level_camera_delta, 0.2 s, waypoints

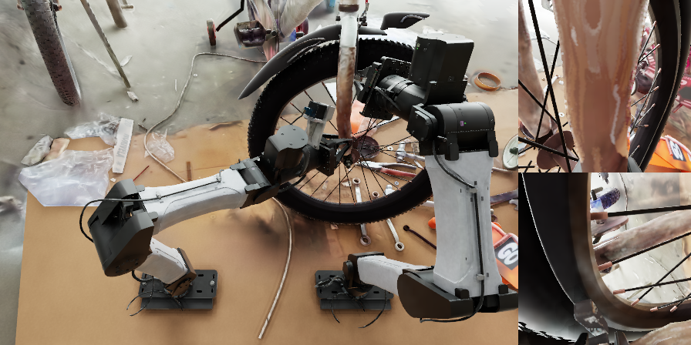R 212 398 476, -25 43 87, -21 85 -48, 18. L 204 532 423, 85 11 52, 52 -41 -75, 26. Camera 843, 2 84 54, 100 -2 0

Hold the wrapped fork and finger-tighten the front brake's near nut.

R501495491505491484499 L498492505503498498493
